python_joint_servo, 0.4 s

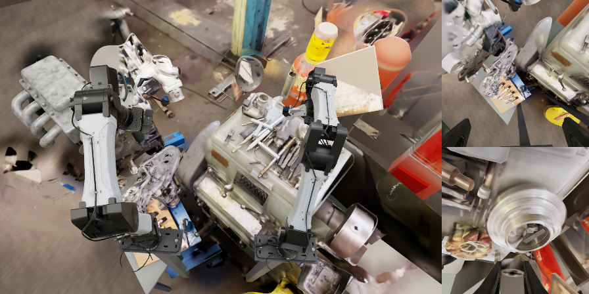R joints -9 131 123 -76 17 -87, 457 -350 128, 6 -30 -95, 97 -20 12, 24. L joints 13 78 97 -84 7 12, 277 273 313, 44 -2 -90, -2 -100 1, 95. Camera -177 -7 952, 52 2 -85, 6 -100 1
right.servo_j([-0.156, 2.284, 2.154, -1.333, 0.298, -1.525])
right.gripper.move(0.024)
left.servo_j([0.222, 1.354, 1.696, -1.467, 0.116, 0.210])
left.gripper.move(0.095)

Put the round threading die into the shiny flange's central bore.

right.servo_j([-0.205, 2.384, 2.231, -1.306, 0.313, -1.644])
right.gripper.move(0.000)
